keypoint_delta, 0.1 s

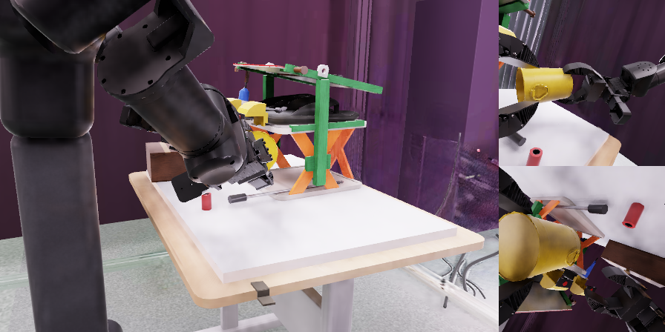R 15 194 885, 19 13 97, -42 -88 21, 87. L -92 183 980, 69 7 -72, -26 95 -16, 50. Camera 336, 0 24 97, 100 0 0

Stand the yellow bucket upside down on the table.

R532499508479482501510558494 L497501498503496503508513508
